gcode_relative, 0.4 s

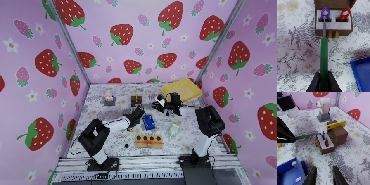R 390 -63 120, 30 89 -35, 95 -32 0, 27. L 313 102 64, 59 -1 -81, -1 -100 0, 13. Camera -128 76 911, 64 -2 -77, -3 -100 0

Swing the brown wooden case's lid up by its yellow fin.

T1 G91 G1 X0.0 Y0.0 Z0.0 A0.0 B0.0 C0.0 S28.1
T2 G91 G1 X9.1 Y-3.9 Z6.4 A-0.4 B-0.3 C-0.2 S0.0
